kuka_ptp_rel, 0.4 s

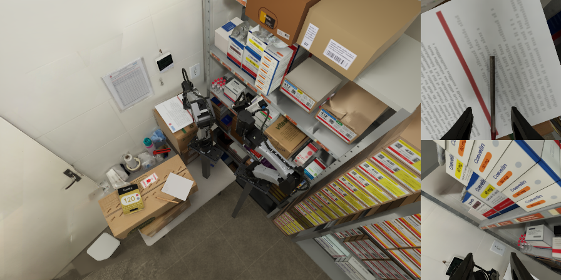R joints 75 47 53 -6 50 52, 189 54 431, 90 43 0, 27 -55 -79, 43. L joints 53 82 43 -32 2 9, 182 394 76, 23 24 -94, 68 -73 -2, 46. Camera -493 -194 1407, 37 24 -90, 55 -84 0

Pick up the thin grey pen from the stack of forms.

R: PTP_REL {A1 0.72, A2 1.54, A3 -1.32, A4 7.25, A5 0.01, A6 -0.46}
R: GRIP(41.7)
L: PTP_REL {A1 -0.02, A2 0.03, A3 0.03, A4 0.12, A5 -0.04, A6 -0.03}
L: GRIP(44.8)
